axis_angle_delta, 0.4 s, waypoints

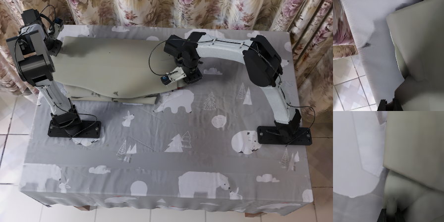R 214 -31 39, 2 2 -100, 89 45 3, 9. L 342 536 51, 38 8 -92, -31 -93 -21, 9. Camera -446 19 1151, 42 2 -91, 4 -100 -1

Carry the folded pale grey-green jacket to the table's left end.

right position: -1.0 -1.1 -1.4; rotation: -0.76 0.52 0.40 2.8; gripper: 0.0
left position: -1.3 -1.3 -2.6; rotation: -0.84 0.47 -0.26 4.3; gripper: 0.0
